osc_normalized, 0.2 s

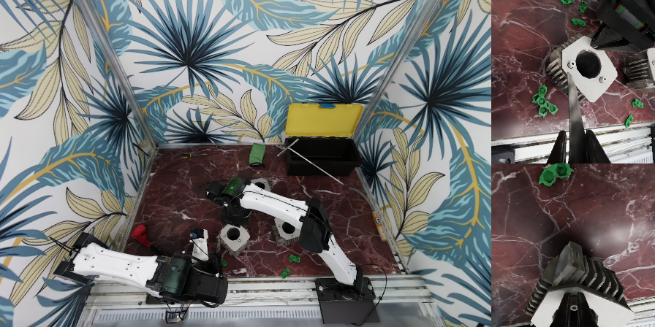R 215 91 107, 0 0 -100, -30 -95 0, 7. L 82 154 158, 58 -31 -76, 4 -91 40, 17. Camera -102 69 880, 62 -2 -78, -2 -100 1

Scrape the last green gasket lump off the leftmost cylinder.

[0.000, 0.000, 0.000, 0.000, 0.000, 0.000, 1.00, 0.001, 0.001, 0.001, 0.000, 0.000, 0.000, 1.00]
